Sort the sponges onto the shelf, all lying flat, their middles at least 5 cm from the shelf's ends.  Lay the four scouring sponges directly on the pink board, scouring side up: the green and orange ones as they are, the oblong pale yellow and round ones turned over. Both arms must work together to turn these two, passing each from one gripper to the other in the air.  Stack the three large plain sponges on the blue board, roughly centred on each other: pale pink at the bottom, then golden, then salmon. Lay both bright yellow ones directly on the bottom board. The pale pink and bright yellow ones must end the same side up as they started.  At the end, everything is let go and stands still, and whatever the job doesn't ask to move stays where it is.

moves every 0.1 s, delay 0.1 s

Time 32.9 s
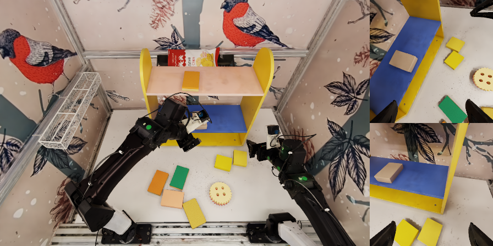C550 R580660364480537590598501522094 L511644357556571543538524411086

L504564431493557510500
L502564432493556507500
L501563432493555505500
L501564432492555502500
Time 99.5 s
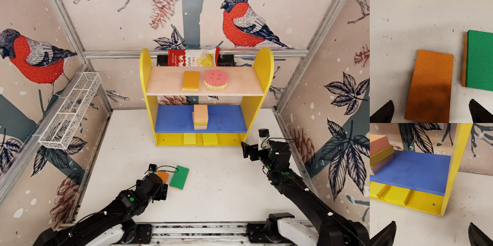C550 R581678374480538590598500522093 L466712334512577562599498484094

L505516508503500498500
L507511510504501496500
L507510510504500496500
L503513504501501498500
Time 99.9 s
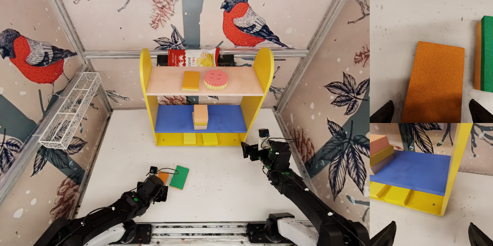C550 R581678374480538590598500522093 L465719335509579561599501485094

L501516498498501500500
L503506500500501499500
L504500500500501498500
L502500498499502499460
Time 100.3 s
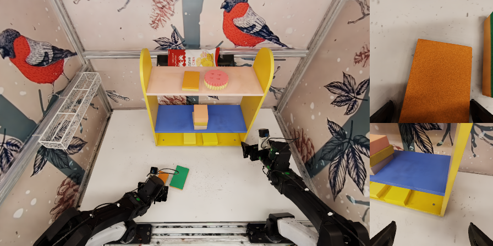C550 R581678374480538590598500522093 L465722336509578562599501485094

L502501497499502499460
L502501497499502499460
L503501497499501499460
L503502497499501499460
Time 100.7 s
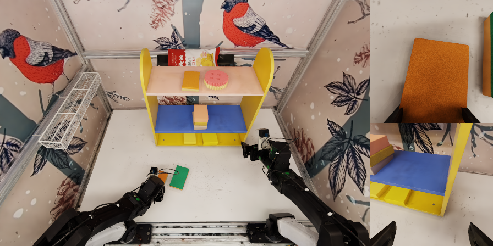C550 R581678374480538590598500522093 L465722336509578562599501485060

L503502497499501499460
L502501498
L502501498
L502502498
L501501499
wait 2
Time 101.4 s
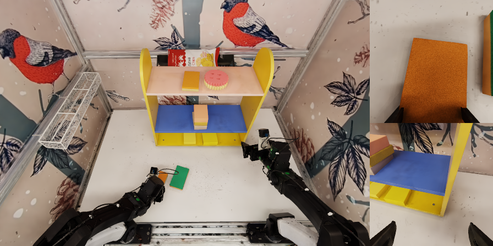C550 R581678374480538590598500522093 L465722335509578561599501485059

hold
L498502496498500501490
L494503492496500502490
L492500489495500504490
L490497487494500505490
L489489486494499506490
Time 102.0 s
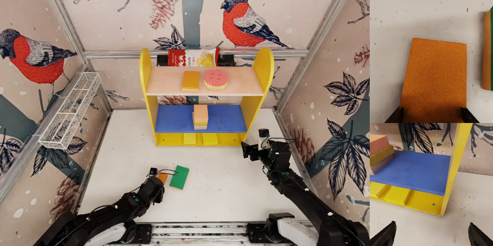C550 R581678374480538590598500522093 L464722333509580559599501484059

L489481487494499506490
L497456499500498504490
L502435510505497502490
L506419521509496501490
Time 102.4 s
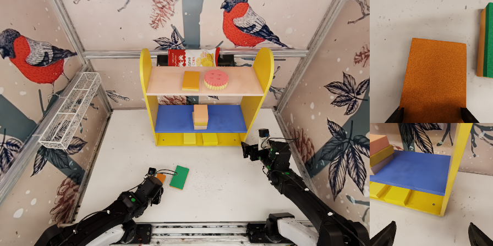C550 R581678374480538590598500522093 L464714331508582557599502483058

L504414527510494503490
L502416528509494504490
L501418529509493505490
L500420529509493505490
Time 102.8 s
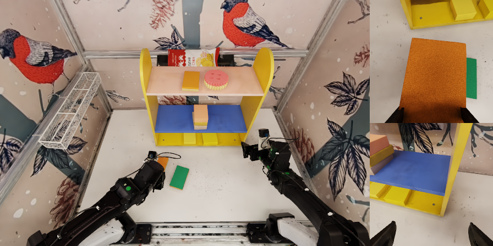C550 R581678374480538590598500522093 L469687340510574566599499486058

L499418529511494505490
L499416529512494505490
L499414530513494504490
L499415532513493504490
